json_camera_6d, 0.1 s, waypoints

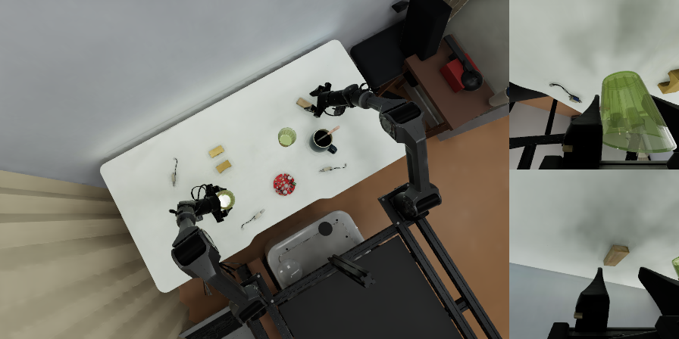R 229 -278 1259, -54 -8 84, -35 93 -14, 62. L -112 117 1193, 52 -11 85, -32 -95 7, 69. Camera 1258, 0 -15 -99
{"right": {"position": [0.229, -0.278, 1.259], "rotation": [0.764, 0.369, 0.528, -0.352, 0.926, -0.138], "gripper": 0.062}, "left": {"position": [-0.112, 0.117, 1.193], "rotation": [-0.796, 0.306, 0.522, -0.316, -0.946, 0.073], "gripper": 0.069}}

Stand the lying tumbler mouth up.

{"right": {"position": [0.230, -0.278, 1.260], "rotation": [0.769, 0.363, 0.526, -0.342, 0.929, -0.141], "gripper": 0.062}, "left": {"position": [-0.104, 0.113, 1.192], "rotation": [-0.740, 0.281, 0.611, -0.270, -0.956, 0.114], "gripper": 0.028}}
